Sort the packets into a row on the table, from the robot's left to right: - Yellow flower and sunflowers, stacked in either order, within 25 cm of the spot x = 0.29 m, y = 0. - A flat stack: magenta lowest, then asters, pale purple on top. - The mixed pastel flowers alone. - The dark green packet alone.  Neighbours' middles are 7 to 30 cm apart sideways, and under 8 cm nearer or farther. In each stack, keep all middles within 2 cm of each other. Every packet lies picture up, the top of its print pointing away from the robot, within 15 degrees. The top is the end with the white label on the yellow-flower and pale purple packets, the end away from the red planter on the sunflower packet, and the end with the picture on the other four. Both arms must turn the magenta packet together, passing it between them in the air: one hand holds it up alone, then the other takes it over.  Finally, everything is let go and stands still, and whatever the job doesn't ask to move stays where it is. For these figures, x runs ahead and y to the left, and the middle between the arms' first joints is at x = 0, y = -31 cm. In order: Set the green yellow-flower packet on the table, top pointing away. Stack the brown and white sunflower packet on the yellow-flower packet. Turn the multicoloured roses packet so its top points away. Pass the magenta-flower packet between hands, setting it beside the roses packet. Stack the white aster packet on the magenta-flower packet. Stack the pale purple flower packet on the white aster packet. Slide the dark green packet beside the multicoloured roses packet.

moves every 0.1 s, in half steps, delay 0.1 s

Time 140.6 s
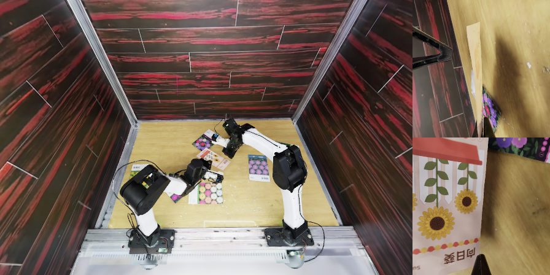C550 R529698384474595514549501587000 L509701374549542576477591465004

R502494499
R502494499
R502494499
R502494499
R502494499
R500494500
R498494501
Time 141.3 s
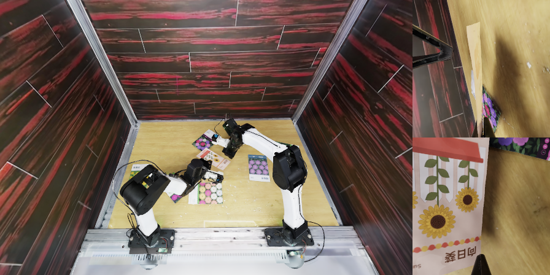C550 R529698383474596513549501587000 L509701374549542576477591465004

R498494501
R497492503
R498494501
R498492504
R498492504 L482478507505488496497
R498492504 L462456514508476494497
R498492504 L418448521506452492497
R498492504 L379438527508432491497
R498492504 L337444521506414492497
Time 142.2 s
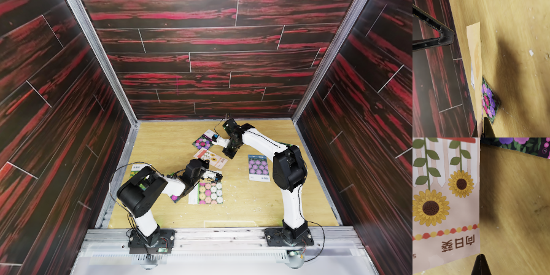C550 R529698383474596513549502587000 L501697376538540583483592464004

R498492504 L311456509503402495497
R498492504 L298474491499392496497
R498494504 L293484480498386494497
R498494504 L298496476496380495497
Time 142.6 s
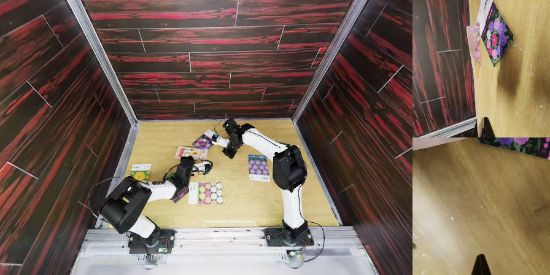C550 R529698383474596513549502587000 L474692377497539592504592461003

R498494504 L302506472494376500497
R498494504 L313498460500374503497
R497494503 L322484449506376508497
R497494503 L333492440506382510497
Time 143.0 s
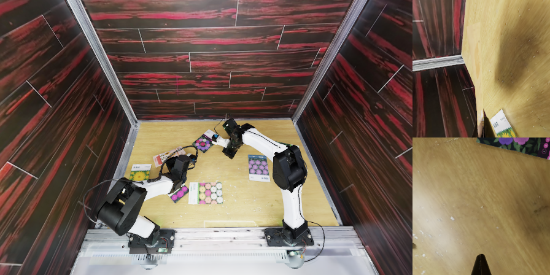C550 R529698383474596513549501587000 L448694374448543574527590467003

R497494503 L343500437506388513497
R497494503 L357508438503394516497
R498494501 L369510436503400516497
R498496501 L387502436503412519497
